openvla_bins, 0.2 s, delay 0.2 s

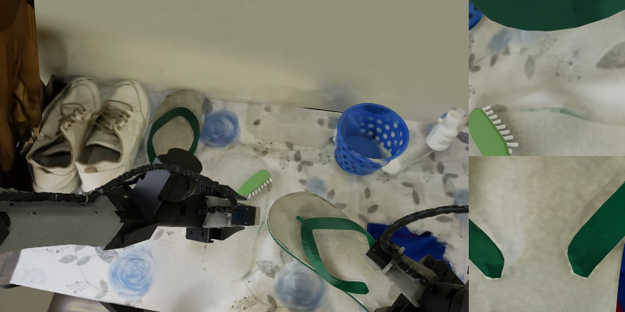R 242 209 670, -28 16 95, 68 -66 31, 73. L 7 102 798, 76 13 64, -8 99 -11, 49. Camera 799, 0 -52 -85

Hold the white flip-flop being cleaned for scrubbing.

128 128 128 128 128 128 88 127 133 124 153 144 137 138
